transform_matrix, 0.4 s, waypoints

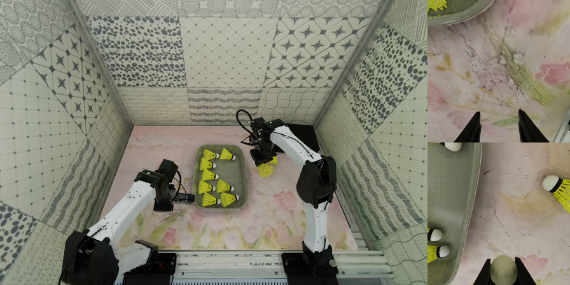R 389 -157 120, 0 1 -100, 34 -94 -1, 26. L 199 248 108, 11 0 -99, -99 1 -11, 41. Camera -106 62 878, 63 0 -77, 0 -100 0
right matrix: 0.942 0.336 0.001 0.389 0.336 -0.942 0.009 -0.157 0.005 -0.008 -1.000 0.120; gripper: 0.026
left matrix: -0.007 -0.994 0.105 0.199 -1.000 0.007 0.003 0.248 -0.003 -0.105 -0.994 0.108; gripper: 0.041

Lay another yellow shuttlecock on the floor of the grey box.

right matrix: 0.975 -0.221 0.011 0.388 -0.221 -0.975 -0.002 -0.125 0.011 0.000 -1.000 0.120; gripper: 0.022
